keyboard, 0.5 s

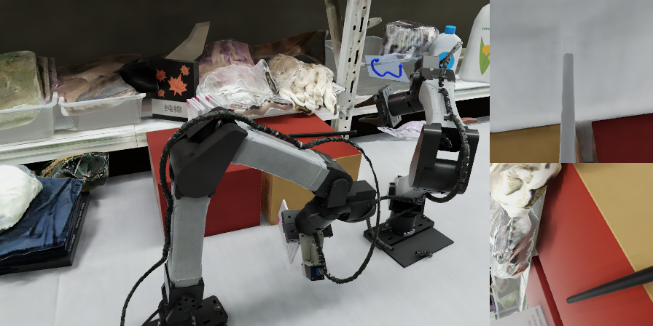R 316 423 970, -71 45 55, 36 89 -28, 36. L 113 592 665, -21 83 52, -97 -10 -22, 5. Camera 687, 0 52 86, 100 0 0

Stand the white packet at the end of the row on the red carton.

R> a38 s42 k4 q10 l8 x1 L> d31 r18 w5 i13 e8 j7 x5
